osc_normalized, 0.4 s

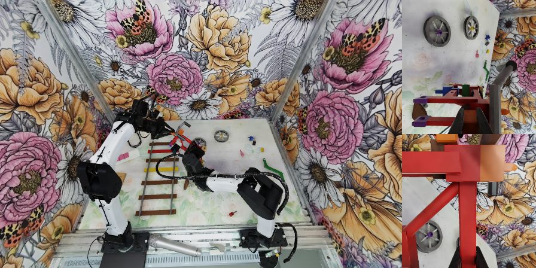R 394 5 209, 99 4 -11, 12 -59 80, 14. L 432 107 263, 22 -77 -61, 9 -60 79, 13. Camera -98 -26 885, 63 -1 -77, -3 -100 0

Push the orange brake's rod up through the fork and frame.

[-0.011, 0.022, -0.008, 0.002, -0.001, 0.011, 1.00, 0.005, -0.001, -0.006, 0.001, -0.004, 0.000, 1.00]
